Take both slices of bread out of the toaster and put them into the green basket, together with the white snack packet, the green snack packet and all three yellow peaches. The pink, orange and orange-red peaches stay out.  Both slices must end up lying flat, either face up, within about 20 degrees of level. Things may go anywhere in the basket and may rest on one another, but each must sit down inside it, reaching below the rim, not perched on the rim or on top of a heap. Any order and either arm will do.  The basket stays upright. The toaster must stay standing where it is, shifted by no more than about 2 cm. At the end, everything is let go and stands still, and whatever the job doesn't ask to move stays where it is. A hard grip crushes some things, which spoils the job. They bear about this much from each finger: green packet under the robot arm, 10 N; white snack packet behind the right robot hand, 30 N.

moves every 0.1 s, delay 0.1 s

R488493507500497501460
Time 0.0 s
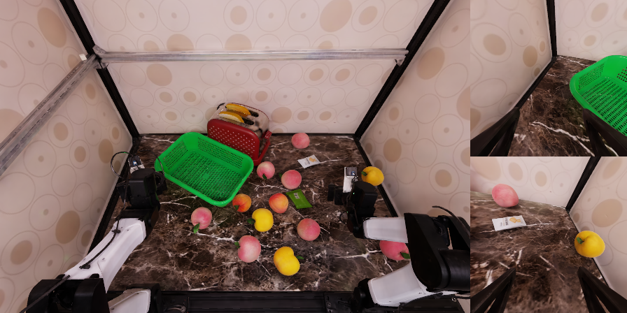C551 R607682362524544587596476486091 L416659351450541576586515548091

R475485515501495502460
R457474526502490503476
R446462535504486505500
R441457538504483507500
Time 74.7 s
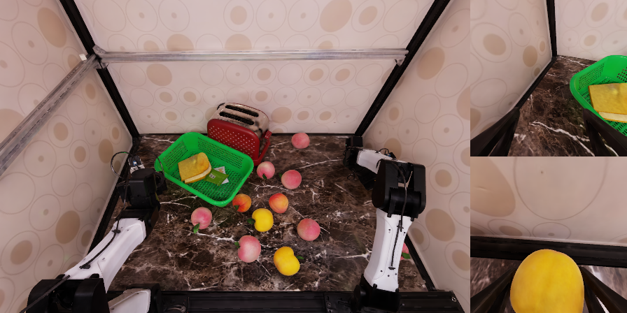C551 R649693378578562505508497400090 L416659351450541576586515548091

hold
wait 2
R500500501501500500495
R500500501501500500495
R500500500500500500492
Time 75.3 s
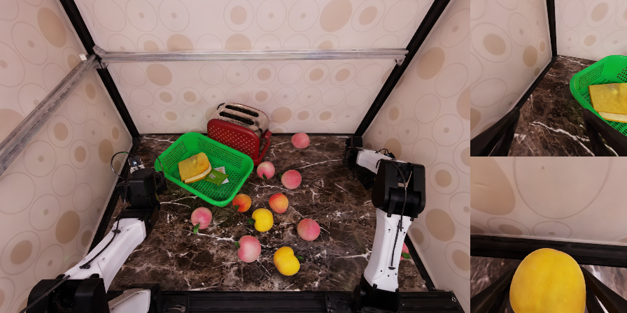C551 R649694378578562505509497400087 L416659351450541576586515548091

R500500500500500500492
R500500500500500500492
R500500500500500500492
R500500500500500500492
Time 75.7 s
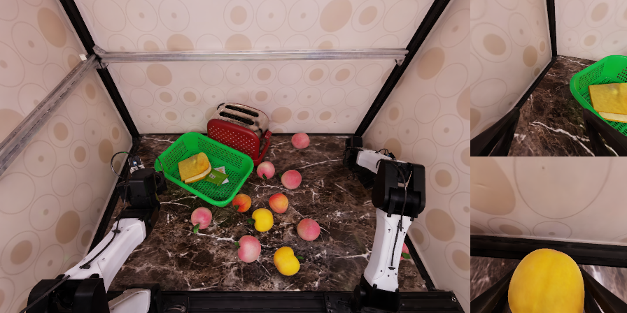C551 R649694378578562505509498400082 L416659351450541576586515548091

R500500500500500500495
R500500500500500500506
R495488500
R490475499
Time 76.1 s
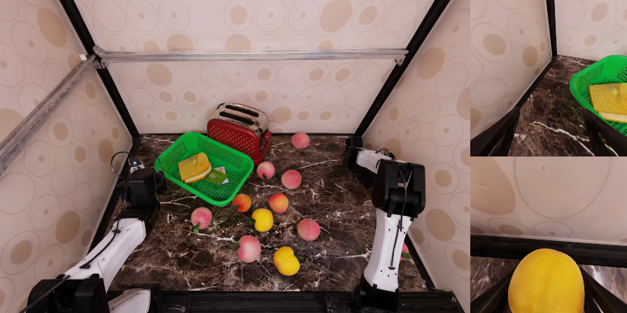C551 R649694378578562505509498400081 L416659351450541576586515548091

R476459499501496501500
R464442500502493502500
R442433503504487503500
R428431502505484504500
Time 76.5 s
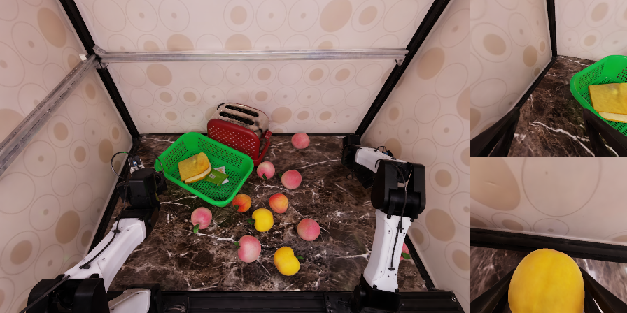C551 R642688378577564507514494401081 L416659351450541576586515548091

R420445498504481505500
R418460494501479505500
R418472492500477506500
R418475494500475506500
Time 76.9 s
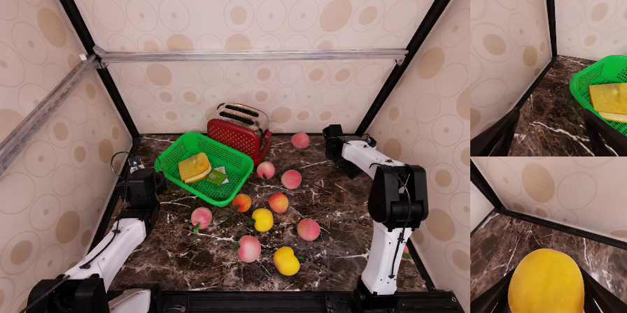C551 R616674380570566525535498406081 L416659351450541576586515548091

R417474496501472506500
R417471498503470506500
R416470499504468505500
R415470501505467505500
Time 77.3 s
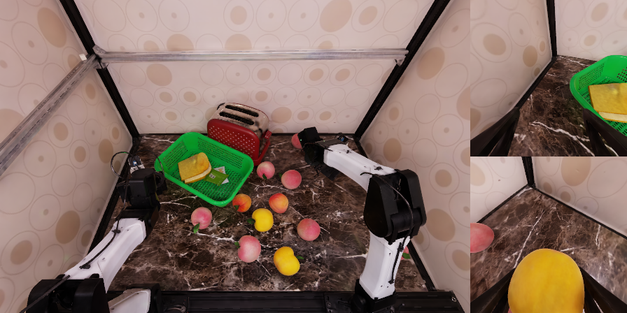C551 R589671378557571542562498421081 L416659351450541576586515548091

R414469502506465505500
R413470502507464505500
R413469502508463505500
R411467503509462505500
